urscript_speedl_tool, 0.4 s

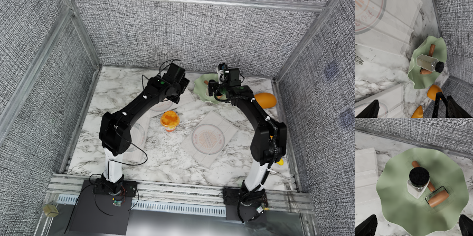R 231 809 640, -14 70 69, 98 0 20, 94. L 41 778 590, 37 77 53, 44 -64 63, 79. Camera 983, 2 87 48, 100 -2 0

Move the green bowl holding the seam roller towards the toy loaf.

speedl(in_tool([0.000, 0.000, -0.001, 0.00, 0.00, 0.00]), a=5) # right
rq_move(1) # right
speedl(in_tool([0.000, 0.000, 0.000, 0.00, 0.00, 0.00]), a=5) # left
rq_move(40) # left
